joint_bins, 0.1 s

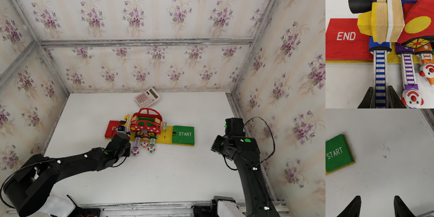R joints -7 61 55 -60 1 23, 237 -333 162, 42 -6 -91, -47 -87 -16, 50. L joints -39 88 39 -3 -23 -25, 320 130 58, 70 -7 -71, -11 -99 -1, 22. Camera -126 -59 878, 65 -2 -76, -2 -100 1

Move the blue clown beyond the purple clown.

128 128 128 128 128 128 135 128 128 128 128 128 128 0
